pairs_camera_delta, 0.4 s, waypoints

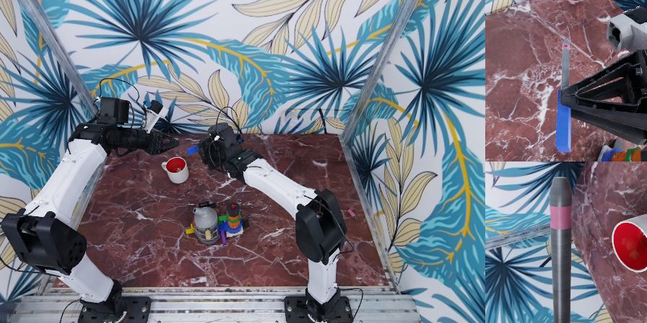R -142 -47 826, -62 -22 76, 23 87 44, 20. L -215 -60 768, 72 3 69, 66 28 -70, 26. Camera 883, 1 -62 -78

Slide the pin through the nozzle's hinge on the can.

R: position x=-5 y=-20 z=-16 rotation rx=+3.2 ry=-2.7 rz=+1.5 grip=-13 | L: position x=+1 y=+3 z=+2 rotation rx=-0.9 ry=+0.8 rz=+0.0 grip=+1
